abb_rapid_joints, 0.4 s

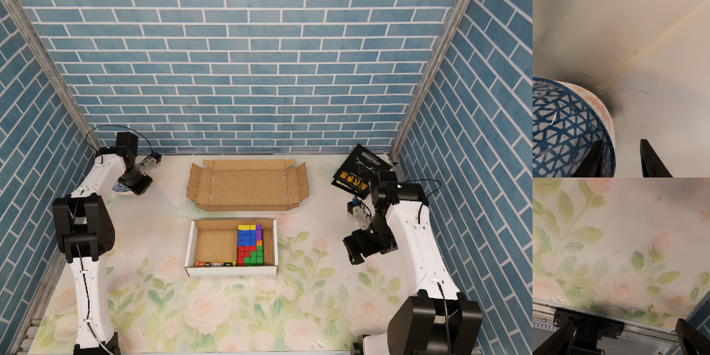R joints -5 81 76 -85 0 -25, 230 -326 169, -1 0 -100, 34 -94 0, 88. L joints 4 138 123 -57 -7 37, 541 362 50, 30 14 -95, -49 -83 -27, 34. Camera -119 -62 895, 64 -1 -77, -1 -100 0
T_ROB_R: MoveAbsJ [-5.2,81.5,76.3,-84.8,0.3,-25.2], vmax, fine, tool0;
T_ROB_R: g_MoveTo 88.3;
T_ROB_L: MoveAbsJ [3.8,138.3,122.9,-56.5,-6.8,37.3], vmax, fine, tool0;
T_ROB_L: g_MoveTo 33.9;

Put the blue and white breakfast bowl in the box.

T_ROB_R: g_MoveTo 87.2;
T_ROB_L: MoveAbsJ [4.1,138.8,123.8,-55.4,-7.0,37.8], vmax, fine, tool0;
T_ROB_L: g_MoveTo 34.5;
